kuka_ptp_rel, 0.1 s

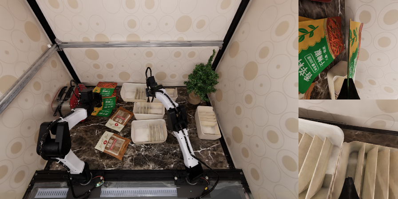R joints 24 145 134 -40 10 10, 603 -81 92, 64 8 -76, 15 -99 2, 0. L joints -3 97 61 7 2 -89, 498 297 165, 87 -4 -49, 49 -1 87, 2. Camera -123 -58 889, 63 0 -78, 0 -100 0

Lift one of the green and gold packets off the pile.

R: PTP_REL {A1 0.58, A2 1.13, A3 2.27, A4 -1.16, A5 0.37, A6 0.44}
L: PTP_REL {A1 -0.50, A2 -1.42, A3 0.66, A4 -2.34, A5 0.04, A6 1.29}
L: GRIP(0.0)
